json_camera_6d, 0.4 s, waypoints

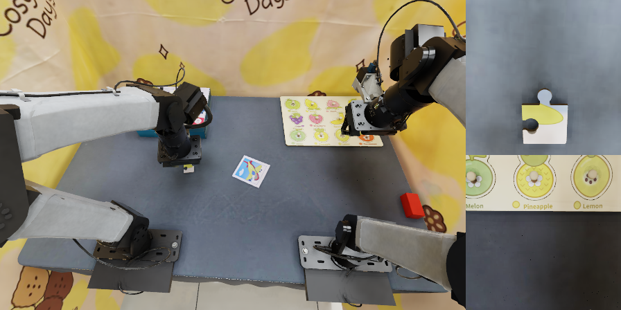R 291 -60 510, 1 23 97, 100 -2 -1, 46. L -130 21 592, -1 44 90, 99 -9 5, 45. Camera 558, -1 -54 -84
{"right": {"position": [0.291, -0.060, 0.510], "rotation": [-0.017, -0.972, 0.233, 1.000, -0.020, -0.008], "gripper": 0.046}, "left": {"position": [-0.130, 0.021, 0.592], "rotation": [-0.102, -0.895, 0.433, 0.995, -0.087, 0.055], "gripper": 0.045}}

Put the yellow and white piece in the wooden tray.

{"right": {"position": [0.290, -0.060, 0.510], "rotation": [-0.017, -0.972, 0.233, 1.000, -0.020, -0.008], "gripper": 0.046}, "left": {"position": [-0.131, 0.042, 0.623], "rotation": [-0.091, -0.897, 0.433, 0.996, -0.077, 0.050], "gripper": 0.046}}
